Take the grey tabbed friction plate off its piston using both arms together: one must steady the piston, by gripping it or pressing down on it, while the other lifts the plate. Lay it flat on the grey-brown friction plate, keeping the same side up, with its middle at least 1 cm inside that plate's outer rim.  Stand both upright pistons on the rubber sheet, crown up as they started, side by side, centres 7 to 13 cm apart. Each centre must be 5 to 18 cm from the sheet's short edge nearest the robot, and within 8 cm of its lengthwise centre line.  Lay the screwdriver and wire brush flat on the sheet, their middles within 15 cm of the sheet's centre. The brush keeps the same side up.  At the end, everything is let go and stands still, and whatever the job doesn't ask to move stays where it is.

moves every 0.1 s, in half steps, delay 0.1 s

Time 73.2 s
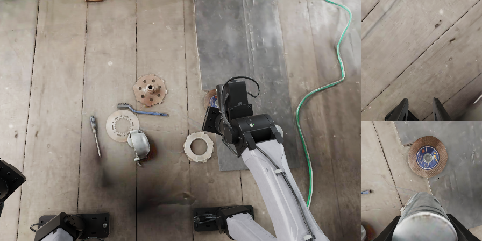C577 R555668285507596528597500475059 L413665244479596519566500575034

R595498488514514501490
R587502495516508499490
R574512500518506499490
R566516505518504497490
R547522512518502497490
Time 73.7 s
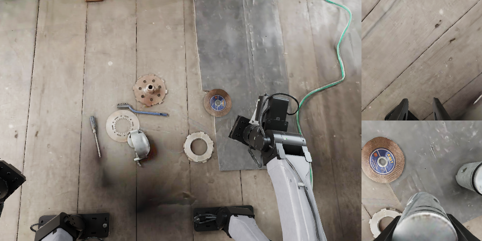C577 R575674278512596526592500460059 L413665244479596519566500575034

R535526519518500497490
R520528522518498497490
R512532521516498497490
R505526516510496499490
R503522512506496498490
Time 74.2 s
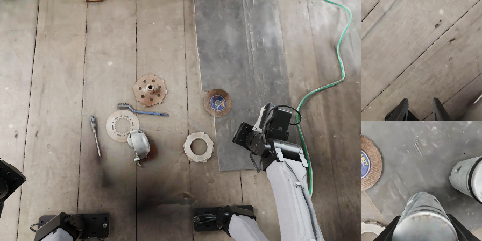C577 R581684276514595527590500456059 L413665244479596519566500575034

R503508514506496498490
R503500514508496499490
R503492516508496499490
R503492516508496499490
R503490514506496498490
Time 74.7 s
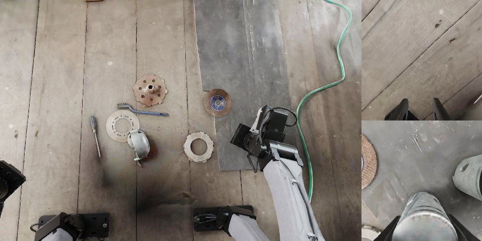C577 R580687275513595527590500456059 L413665244479596519566500575034

R503490514506496498490
R503492512506496498490
R503492510
R501494508
R502494504
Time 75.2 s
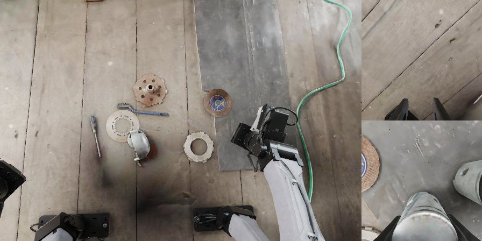C577 R581687277514595529591500458059 L413665244479596519566500575034

R500496502
R500496502
R500496502
R500496502
R500496502
R500496502
R500496502
R500496502
R500496502
R500496502
R500496502
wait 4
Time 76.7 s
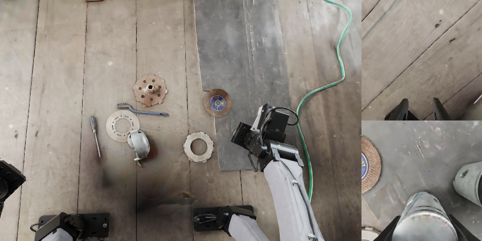C577 R581686277514594530591500458059 L413665244479596519566500575034

hold
R500498500500500500526
R502498500500500500526
R500500500500500500517
hold
hold
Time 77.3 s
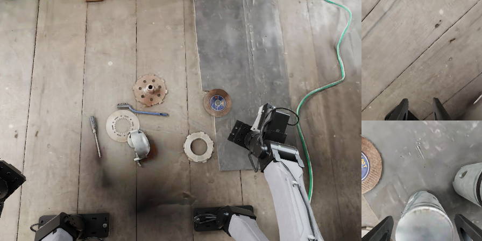C577 R581686277514594531591501458083 L413665244479596519566500575034

hold
R497490486492500501500
R492480471488500503500
R491452465488500503500
R487436457486498503500
R483438466488496503500
R478452476490494503500
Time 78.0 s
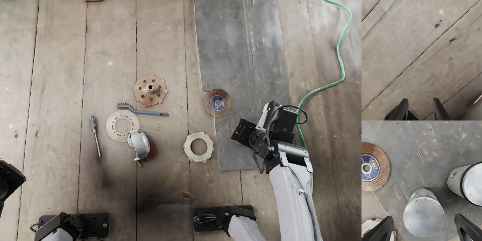C577 R581676278514593533591501458083 L413665244479596519566500575034

R455480480486490503500
R439494487486488503500
R431500490486476501500
R437506491484466499500
R422510494478440496500
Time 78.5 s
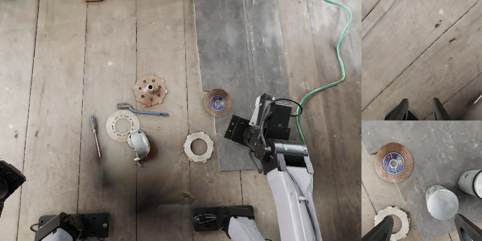C577 R570669280509593536596502471083 L413665244479596519566500575034

R400514500475416492500
R365520509473396488500
R341524511473386486500
R330524512473382484500
R330524514478380480500
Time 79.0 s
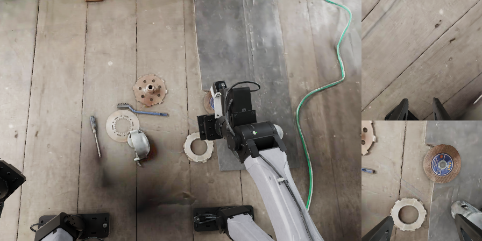C577 R546668286496595531597495526083 L413665244479596519566500575034

R338532515482380478500
R346542514484376477500
R367556511488388477500
R385566509492400479500
R407580503491414481500
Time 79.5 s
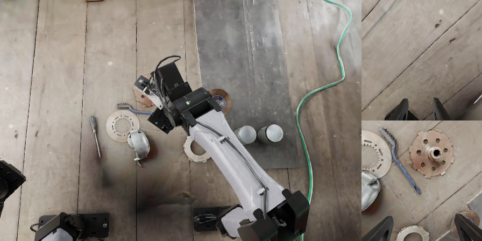C577 R511671296487597523553487584083 L413665244479596519566500575034

R419586504493422483500
R444580499493440487500
R462570493493456489500
R483548489493472493500
R489534491492482495500
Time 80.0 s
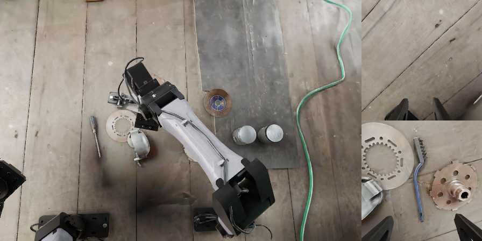C577 R498682297488598516516486598083 L413665244479596519566500575034

R493528491492490495500
R495528490492492495500
R497532486490494495500
R499534486490494495500
R499530486490496495500
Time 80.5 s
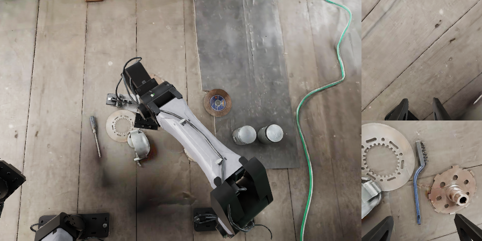C577 R497683297487598516511485598083 L413665244479596519566500575034

R501520488492498497500
R501508492
R502502494
R504500494
R504500496
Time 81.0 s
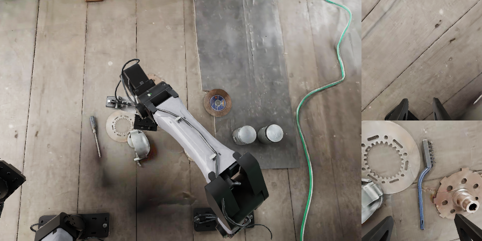C577 R496686296488598513510488599083 L413665244479596519566500575034

R504500496
hold
R498510502502496500493
R493518507504494502493
R491534509504492502486
R491548509502492502486
R494560505500494500486
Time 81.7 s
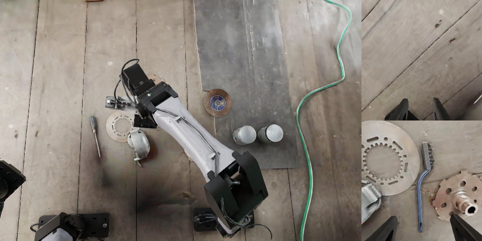C577 R496687297487598514507487599069 L413665244479596519566500575034

R496562504500496500486
R500550500500498498486
R502540498500500498486
R502526500500500500486
R502518498500500500486
